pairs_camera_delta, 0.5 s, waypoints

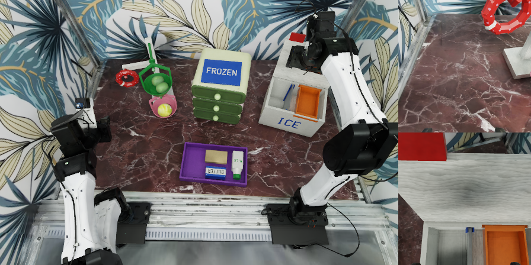R 359 -241 768, 23 -18 96, 95 26 -18, 65. L -333 -41 754, -6 -53 84, 100 -6 3, 44. Camera 844, -2 -48 -88

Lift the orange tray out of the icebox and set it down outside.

R: position x=+19 y=+96 z=+36 rotation rx=-17.6 ry=-5.6 rz=+4.2 grip=+1 | L: position x=+0 y=+0 z=+0 grip=+1
